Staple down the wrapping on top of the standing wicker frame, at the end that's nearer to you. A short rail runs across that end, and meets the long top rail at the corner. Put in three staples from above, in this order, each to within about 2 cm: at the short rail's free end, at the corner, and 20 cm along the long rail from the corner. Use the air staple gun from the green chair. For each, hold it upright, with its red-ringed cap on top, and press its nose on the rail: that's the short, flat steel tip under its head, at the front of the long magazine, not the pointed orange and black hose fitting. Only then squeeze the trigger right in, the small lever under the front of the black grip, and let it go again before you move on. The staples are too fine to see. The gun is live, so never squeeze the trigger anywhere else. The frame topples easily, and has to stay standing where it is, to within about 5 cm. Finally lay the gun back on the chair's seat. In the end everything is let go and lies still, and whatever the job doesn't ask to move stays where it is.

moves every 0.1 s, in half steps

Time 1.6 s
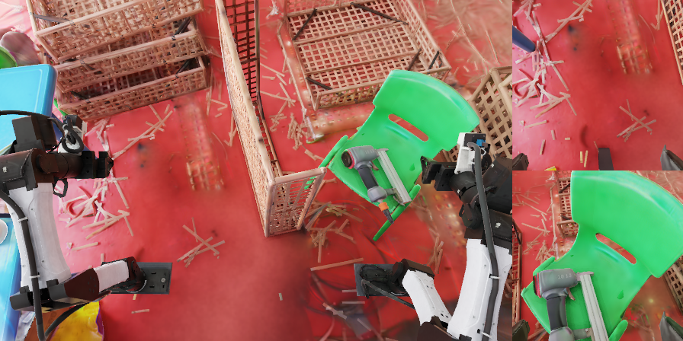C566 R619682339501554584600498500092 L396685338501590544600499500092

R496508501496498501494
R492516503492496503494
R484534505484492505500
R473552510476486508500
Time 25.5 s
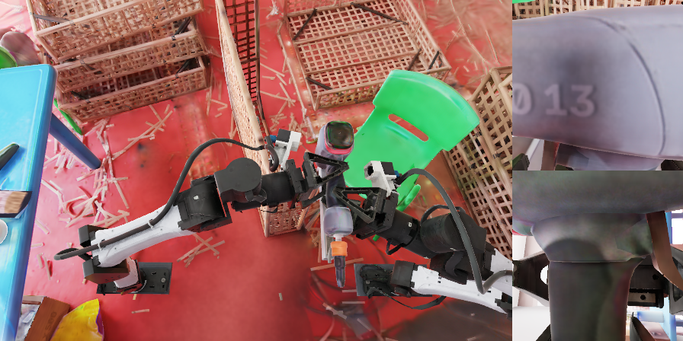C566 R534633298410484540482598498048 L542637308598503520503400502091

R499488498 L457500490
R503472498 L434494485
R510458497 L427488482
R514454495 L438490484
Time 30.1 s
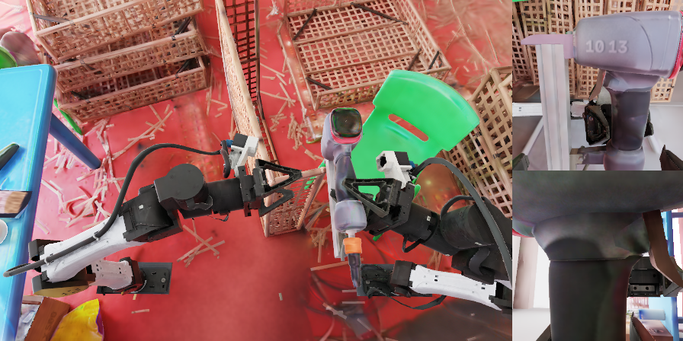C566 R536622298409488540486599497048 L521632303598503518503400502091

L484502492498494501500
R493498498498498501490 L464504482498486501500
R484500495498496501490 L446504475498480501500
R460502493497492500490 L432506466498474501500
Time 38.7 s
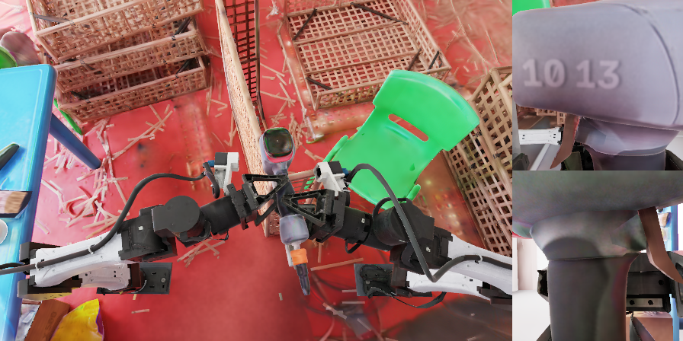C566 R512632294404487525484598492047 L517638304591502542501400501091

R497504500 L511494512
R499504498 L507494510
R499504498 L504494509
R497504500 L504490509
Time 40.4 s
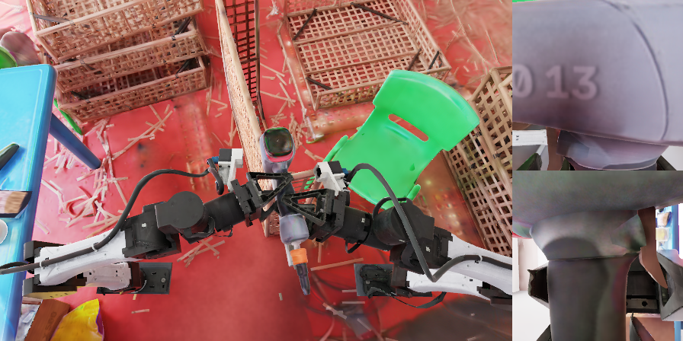C566 R512632294404486525484598491047 L518636304591501541500400502073

R499504498 L499498506
R499504498 L500498503
R499504498 L500498503
R498504497 L498498504
R499504498
R499504498
R499504498
R499504498
R499504498
R499504498 L500498503503498500520
R499504498 L500498503503498500520
R499504498 L498500497499500498513
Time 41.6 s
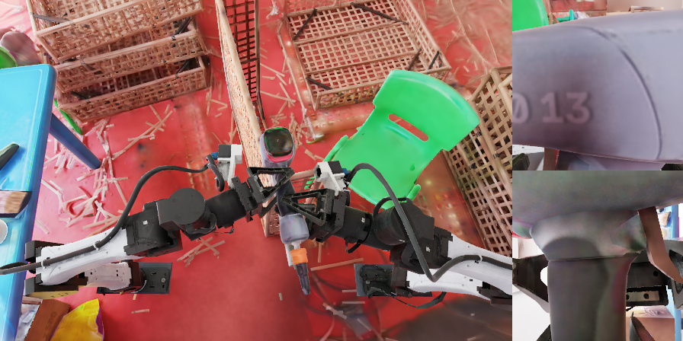C566 R512632294404486525484598491047 L518636307590501543503400496091

R499504498 L495498484492504496500
R502494496 L479498476491504494500
R506484495 L462500469491504494500
R511468494 L439500458491504494500
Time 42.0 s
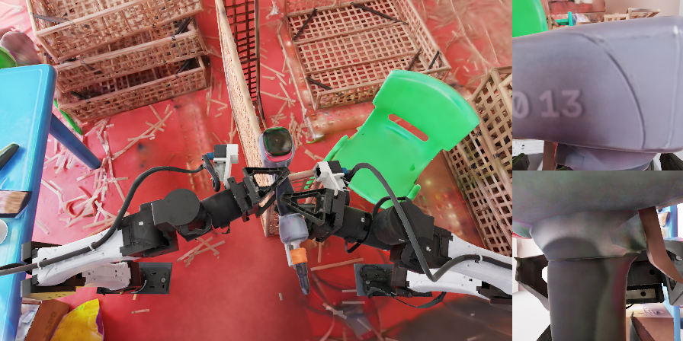C566 R512632294404488525485598491047 L515635306590500544502400496091

R517456492 L429502455490504497500
R517458492 L440502457490504497500
R524448492502500506490 L451504462490504497500
R527442492503500508490 L468518467490504503500
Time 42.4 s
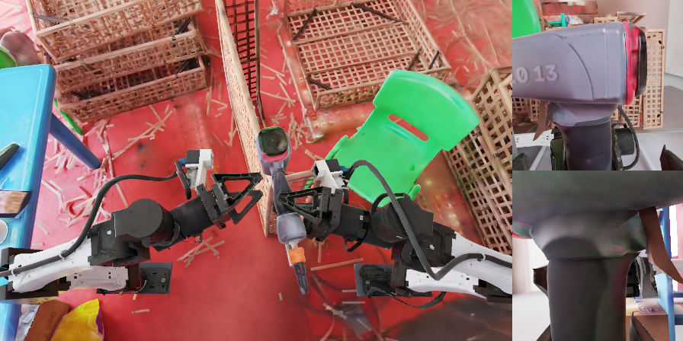C566 R511631294403493524490599489047 L505630302590496544498400495091

R530436493503502510490 L477526470489506506500
R531432492505502514490 L481524472490506503500
R532432493508502514490 L484522475490506503500
R534428492509502516490 L488522477490504503500
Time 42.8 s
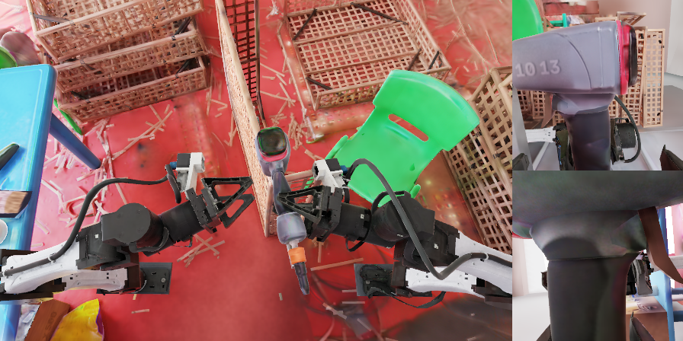C566 R511631294403496524492599487047 L501630300590497544499400495091

R534422492509502516490 L490522477490504503500
R537418492510504517490 L490520477490506503500
R537412492510504517490 L488516477490506503500
R540410493512504519490 L488512477491506502500
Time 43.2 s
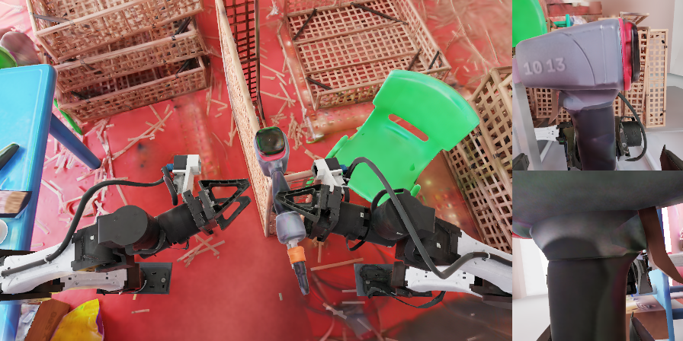C566 R511630294403499524495599484047 L500631299590499545501400496091

R541412492513504520490 L492510479490506500500
R541416492516504521490 L493508480492506499500
R541416492516504521490 L496508481490506497500
R541416492516504521490 L496508481490506497500
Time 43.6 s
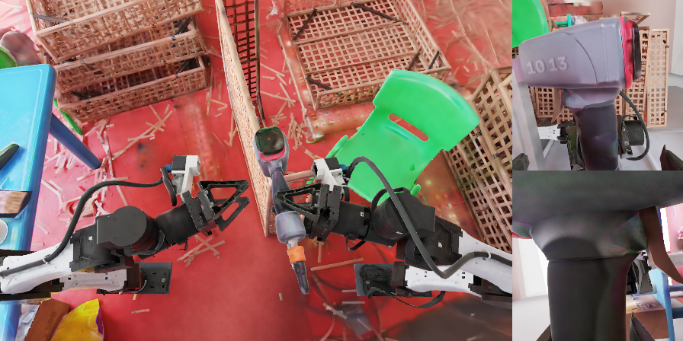C566 R510630294403500524496599484047 L499631299590499545501400496091

R541416492517504522490 L496508481490506497500
R541416492517504522490 L496508481490506497500
R541418492516504521490 L496510485492504499500
R540422493516504521490 L501514492494502502500
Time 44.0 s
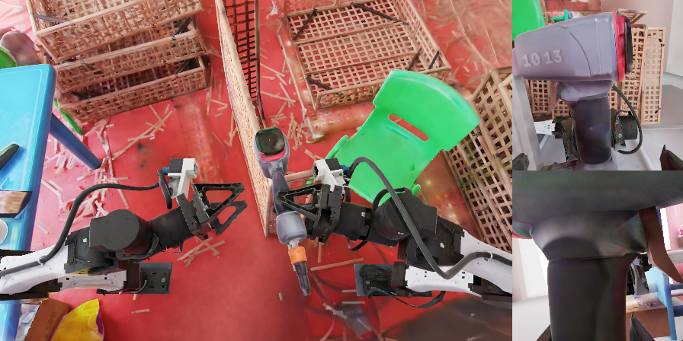C566 R511629293403500523495598481047 L498629297590498543499400498091

R536424495518504521490 L506518498
R537430500522506519490 L507516500
R536432501520506517490 L506510501
R535436504522508516490 L503504500
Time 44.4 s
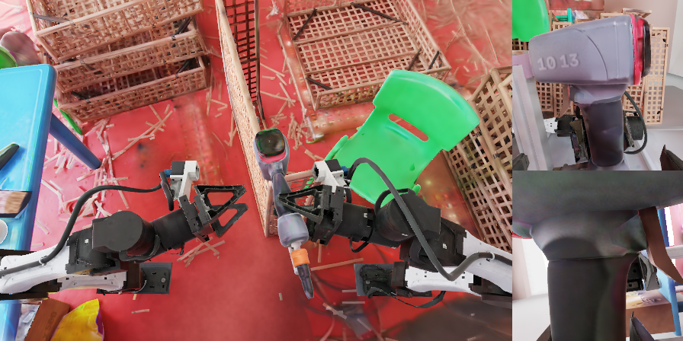C566 R511627292402497522493598481047 L498631297590500543500400500091

R534444505521508514490 L503502500
R525462506519508508490
R510488510511508502490
R492512513506506495490
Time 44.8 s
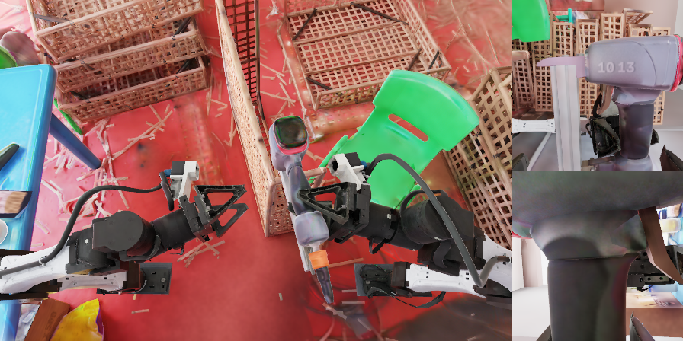C566 R517617291404486523484598489047 L498631297590500543500400500091

R482526513501504492490
R480528510498502491490
R480526507497500492490
R480526507497500492490
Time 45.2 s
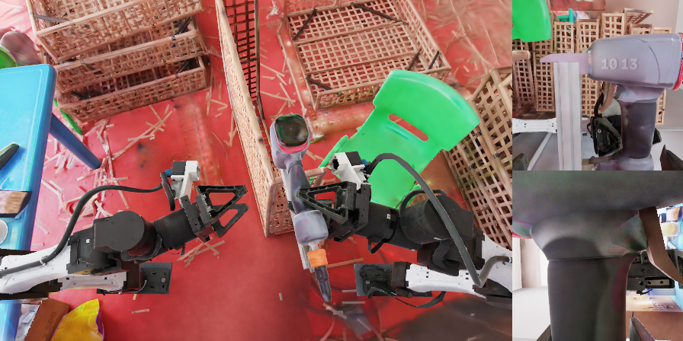C566 R517618292404487524484598491047 L499632297590500543500400500091

R484524505497500492490
R490518503496500495490
R496510501
R498506501
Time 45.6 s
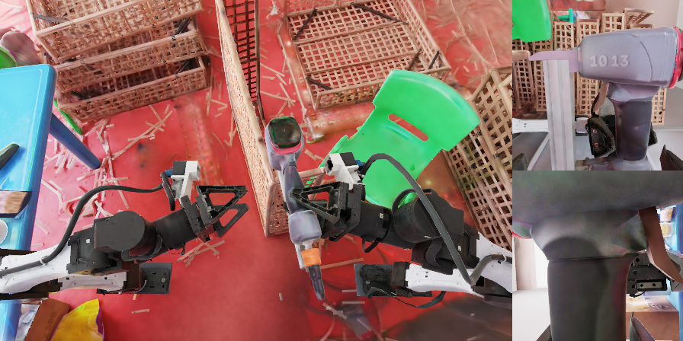C566 R515620292403490524487599490047 L499632297590500543500400500091

R500506500
R500504500
hold
R503496500
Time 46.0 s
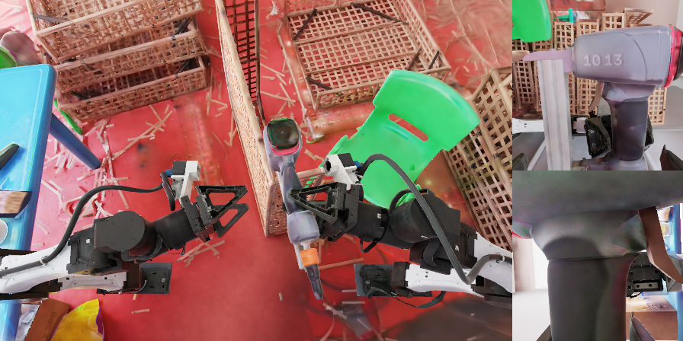C566 R515621292403491524488599489047 L499632297590500543501400500091

R504494499
R503496498
R502496499
R503498500
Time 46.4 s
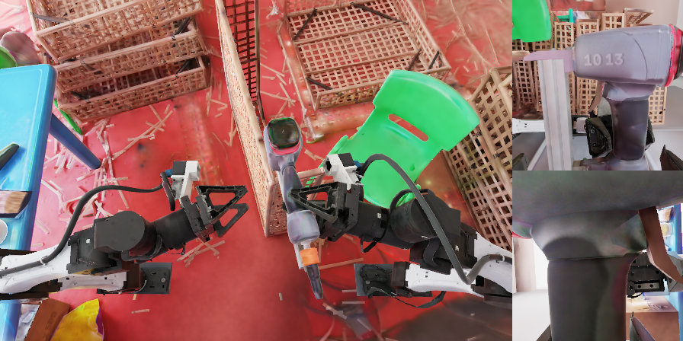C566 R515621292403490524487599489047 L499632297590500543501400500091

R503498500
hold
R500498507
R498498517
R490500543 L497498510
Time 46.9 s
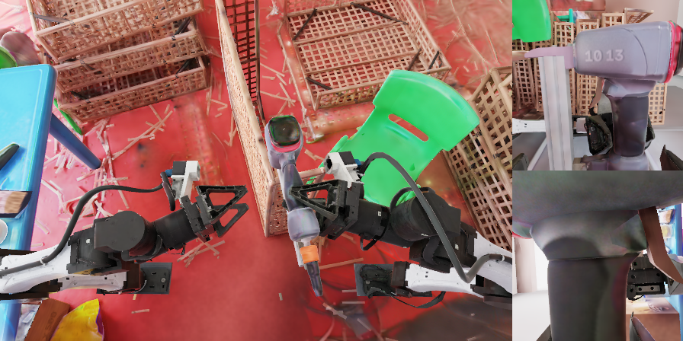C566 R515621294404490525486598489047 L499632297590500543501400500091

R479502563 L493500518
R467508577 L486502535
R460510577499494498490 L481504552498502501500
R467498560498490501490 L483504548
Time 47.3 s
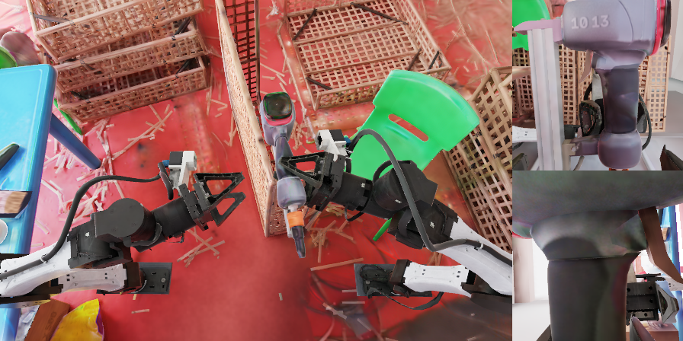C566 R511626310405493530489599488047 L497632304589501546501400500091

R475480554501488504490 L482504549498508501500
R484462552504488509490 L478504557497510500500
R489452546507490512490 L479504556497510500500
R490456550506492511490 L482506553497512500500
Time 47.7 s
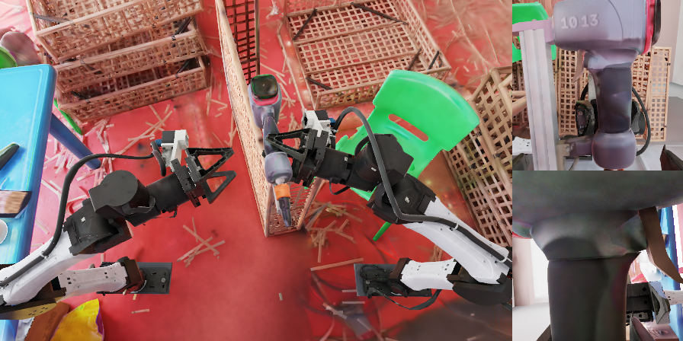C566 R506627321404493528488598486047 L492633316588502547502400501091

R485464556503492508490 L485508556497514502500
R484468555503492508490 L485506554496514501500
R485474556503494508490 L485502554497514500500
R486476555503494508490 L482500556497514500500
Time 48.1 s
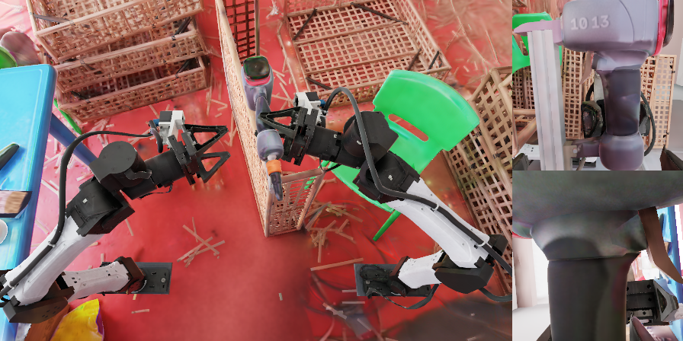C566 R502628333404492528488598485047 L489635328589505546504400503091

R489470546505494506490 L482498553499512498500
R495474536506496508490 L487498552499512498500
R498476527506496508490 L491496552500512497500
R502474513506496508490 L492492536503510498500
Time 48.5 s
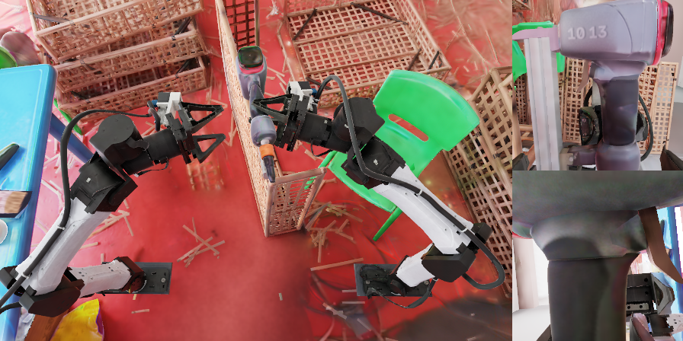C566 R500630341404492527487598484047 L486637339589507545505400506091

R505484504506496505490 L504494525502510499500
R504494499506496505490 L511490522503508498500
R502504499505498504490 L520490523503506498500
R500520500 L523494520
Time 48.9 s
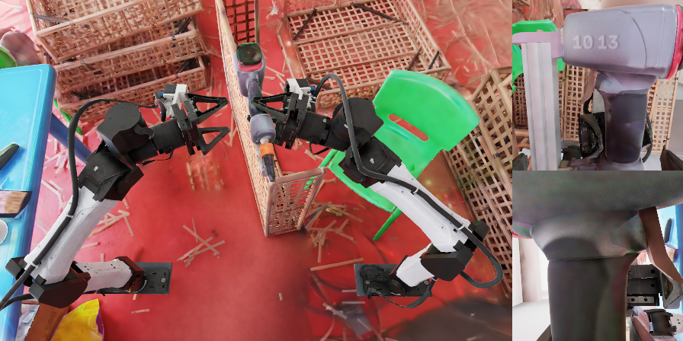C566 R499630341404488526484598487047 L489637343590507542505400506091

R500522500 L518494514
R500512497 L514490509
R499516496 L513486508
R498518497 L515488506
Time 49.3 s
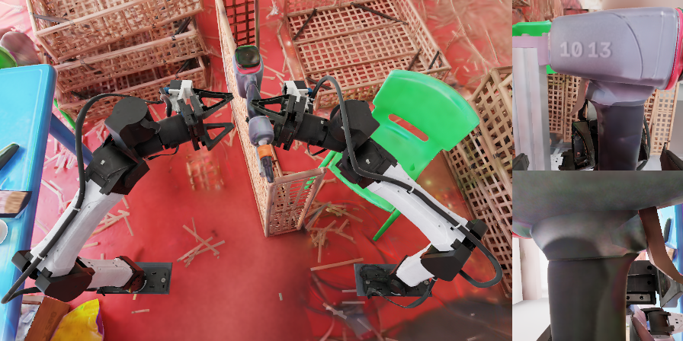C566 R499631341404486525483598488047 L491637345591507542505400506091

R499518498 L512490503
R497522500 L510492503
R494526499495502496490 L508490504
R494526499495502496490 L506490505
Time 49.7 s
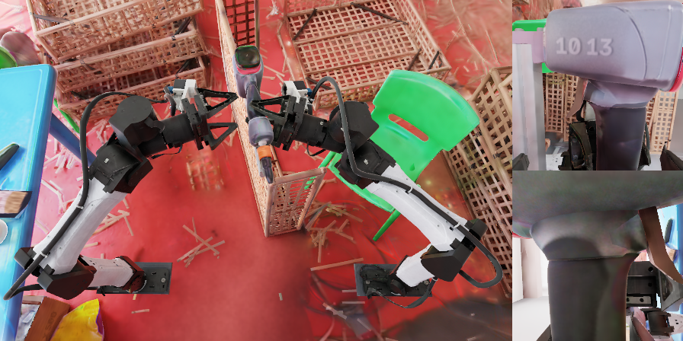C566 R498632341404485525482598489047 L493637346591507541505400506091

R494528499494502495490 L504490505
R494528499492502493490 L502490503
R493528500492502493490 L501490502
R493526500492502493490 L501490502
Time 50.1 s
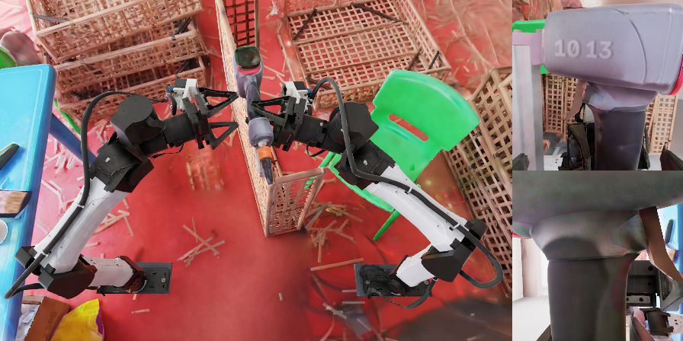C566 R498632341404485524482598490047 L493637346591507541505400506091

R493528500491502494490 L501492502
R493526500491502494490 L501494502
R494528502491502494490
R496526501491500494490
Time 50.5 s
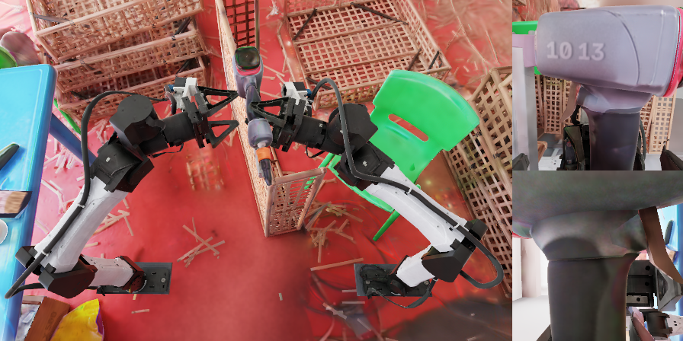C566 R498632341404485525482598492047 L493636346591506541504400505091

R497524502491500494490
R495522504489500496490
R496520505489500496490
R496520505489500496490
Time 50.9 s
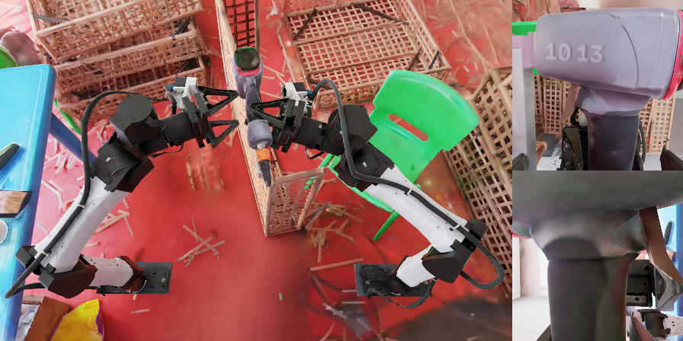C566 R498632340404485525482598492047 L493636346591506541504400505091

R498518504489500496490
R496518505490498497490
R496518505490498497490
R495518506490498497490
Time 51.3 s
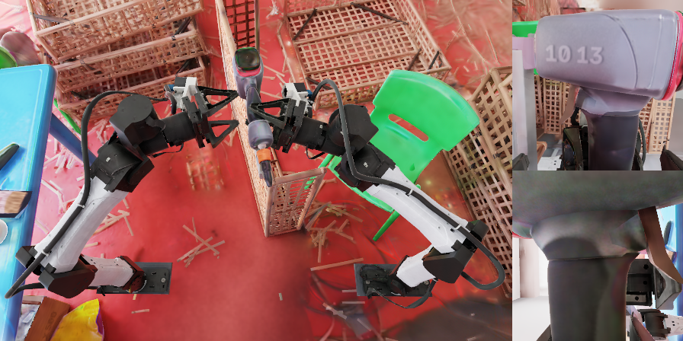C566 R498632340404485525483598492047 L493636346591506541504400504091

R496518505490498497490
R496516505490498497490
R496514505492498499490
R495514504492498499490
R495514504492498499490
R495516504493498498490
R495516504493498498490
R495516504493498498490
R495514504493498498490
R494516502493498498490
R494514502493498498490
R494514502493498498490
R495514504493498498490 L501500502
R495514504493498498490 L504502502502500499500
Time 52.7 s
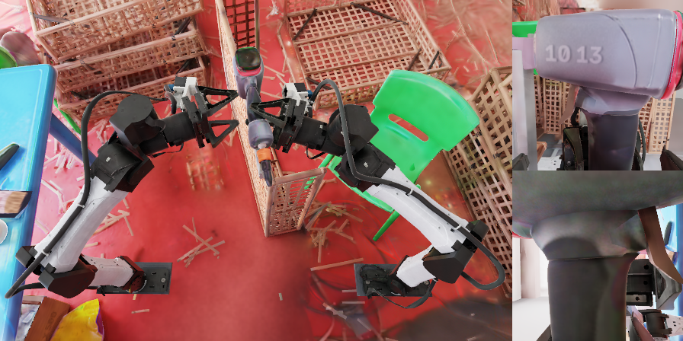C566 R498632340405485526482598491047 L493636346591505541504400504091

R495516504493498498490 L509504506503500498500
R494514502493498498490 L514512509503500498500
R494514502493498498490 L521524514502500499500
R495514504493498498490 L526534518500500503500
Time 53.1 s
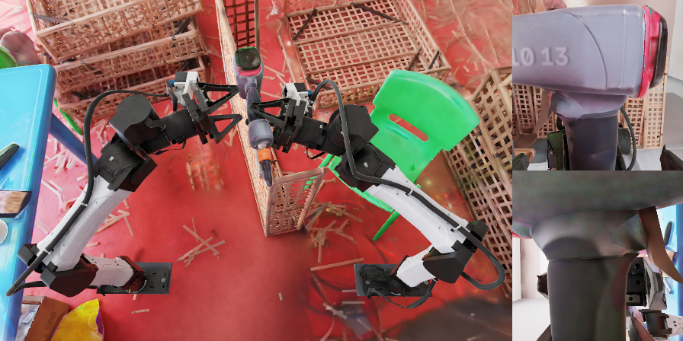C566 R498632340405485526482598491047 L495632347591498541499400498091

R495516504493498498490 L530542520496500505500
R495514504493498498490 L531542522495500506500
R494516502493498498490 L530532520495500506500
R494514502493498498490 L528522517
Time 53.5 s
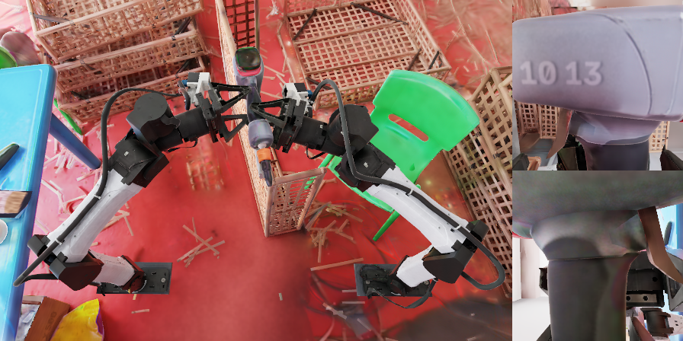C566 R498632340405485526482598491047 L500637350591501541501400500091

R495514504493498498490 L516508508
R495514504493498498490 L512502506
R495516504493498498490 L512500506
R494514502493498498490 L512504506
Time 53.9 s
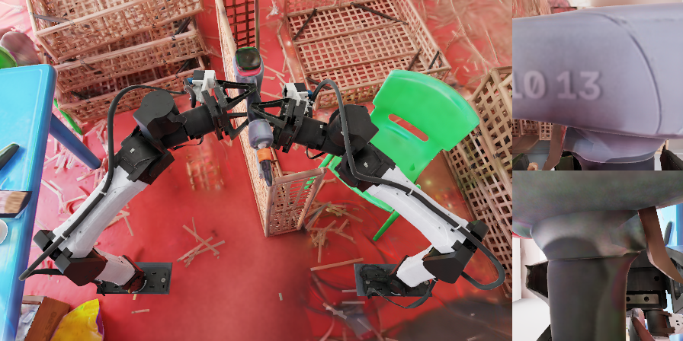C566 R498632340405485526482598491047 L503637351591501541501400500091

R494516502493498498490 L509508506
R494516502493498498490 L508506504
R495516504493498498490 L504500502
R495516504493498498490 L503498500
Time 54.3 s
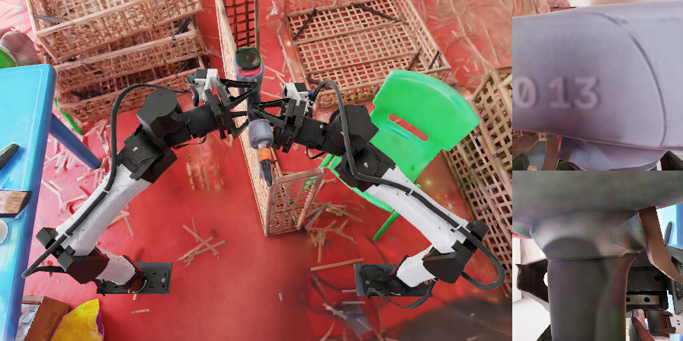C566 R498632340405485526482598491047 L504636351591500541501400500091

R495516504493498498490 L501498502500500503471
R494516502493498498490 L501500502500500503471
R494516502 L498494501503498500485
R494516502 L498498501501498502490
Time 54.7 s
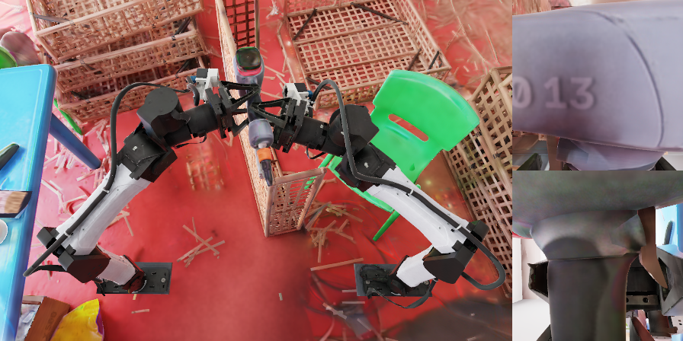C566 R499632340405485526482598491047 L504636351591501541501400500073

R494516502 L498500501501498502490
R494516502 L498498501501498502490
R494516502
R494516502
R492516503
